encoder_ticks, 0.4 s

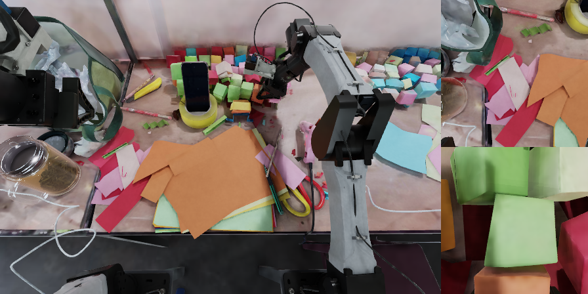R joints 3 155 150 -72 -27 -72, 553 -122 51, 17 47 -87, 97 -22 7, 44. L joints 12 77 98 -85 6 12, 274 273 303, 44 0 -90, -1 -100 -1, 92. Camera 67 18 571, 47 -1 -88, 0 -100 1
2082,3817,3757,1229,1739,1228,44,2189,2930,3163,1085,2112,2183,92

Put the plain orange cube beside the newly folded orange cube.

2082,3818,3758,1226,1736,1228,32,2189,2930,3163,1085,2112,2183,92
